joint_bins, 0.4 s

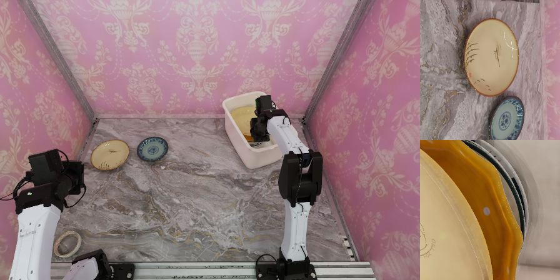R joints 6 124 111 -50 0 91, 527 -252 125, 45 4 -89, -89 -8 -45, 4. L joints 17 54 54 -43 0 -73, 277 393 229, 69 22 -68, 71 -8 70, 29. Camera -109 -46 883, 62 0 -78, 0 -100 0

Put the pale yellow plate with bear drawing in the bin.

128 128 126 129 128 128 80 128 128 128 128 128 128 81
